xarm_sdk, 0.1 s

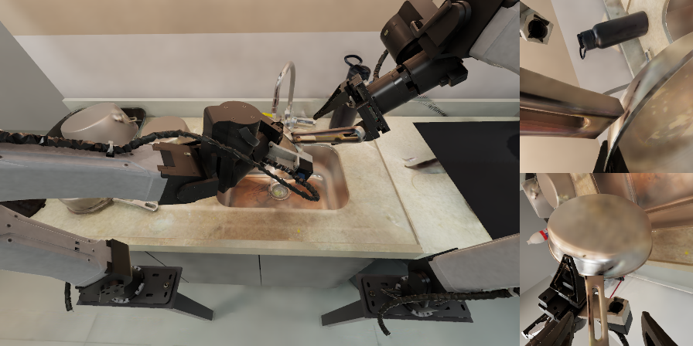R 244 -113 438, -1 74 -67, -36 -63 -69, 61. L 279 -18 411, 85 -47 -23, -6 33 -94, 3. Camera -83 1 712, 61 4 -79, 4 -100 -2
right.set_servo_cartesian([244.5, -112.6, 438.0, -134.4, 16.0, -14.2])
right.set_gripper_position(560)
left.set_servo_cartesian([279.0, -17.6, 411.1, -103.5, 14.7, -122.6])
left.set_gripper_position(31)

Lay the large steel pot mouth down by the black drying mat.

right.set_servo_cartesian([239.6, -89.2, 435.9, -128.7, 15.0, -13.3])
right.set_gripper_position(562)
left.set_gripper_position(0)
